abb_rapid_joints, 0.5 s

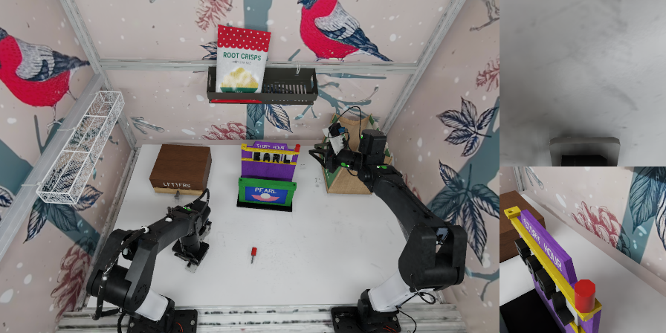R joints 2 92 74 -8 -43 -19, 458 -176 284, 63 71 -31, 75 -66 0, 29. L joints -21 88 44 -54 -1 4, 186 238 27, -14 6 -99, -40 -92 0, 41. Camera -128 72 919, 63 -3 -78, -2 -100 2
T_ROB_R: MoveAbsJ [2.2,91.9,74.3,-7.6,-43.2,-18.6], vmax, fine, tool0;
T_ROB_R: g_MoveTo 29.2;
T_ROB_L: MoveAbsJ [-20.9,87.7,44.4,-54.3,-0.9,3.6], vmax, fine, tool0;
T_ROB_L: g_MoveTo 40.6;

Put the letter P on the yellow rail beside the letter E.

T_ROB_R: g_MoveTo 29.8;
T_ROB_L: MoveAbsJ [-20.9,87.7,43.8,-53.9,-0.9,3.6], vmax, fine, tool0;
T_ROB_L: g_MoveTo 39.6;
